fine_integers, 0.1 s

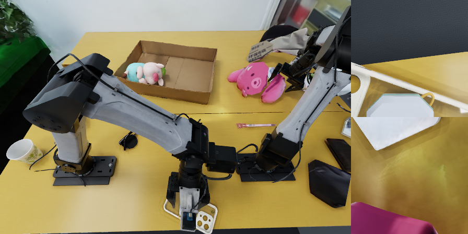R 361 -496 46, 22 13 -97, -56 -79 -24, 89. L -127 -29 29, -49 7 -87, 12 99 1, 66. Camera -198 3 551, 60 -1 -80, -2 -100 0
36140,-49640,4568,-27898,9059,-2562,8924,-12703,-2911,2937,-1556,-26189,-537,6642

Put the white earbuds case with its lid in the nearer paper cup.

36381,-49439,2699,-27898,9418,-2492,8990,-13127,-3315,1849,-1328,-26198,-448,6614
